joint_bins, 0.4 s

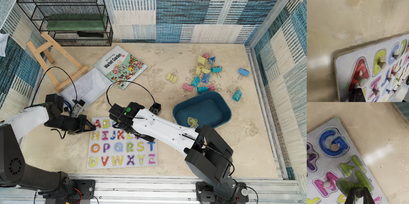R joints 58 119 95 -74 12 85, 220 -18 60, 8 -24 -97, -44 -88 18, 9. L joints 11 97 46 -45 39 9, 248 243 18, 3 -65 -76, 6 -76 65, 0. Camera 47 -41 791, 40 2 -92, 2 -100 -1

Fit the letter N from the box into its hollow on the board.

128 129 124 134 128 128 6 128 128 128 128 128 128 0
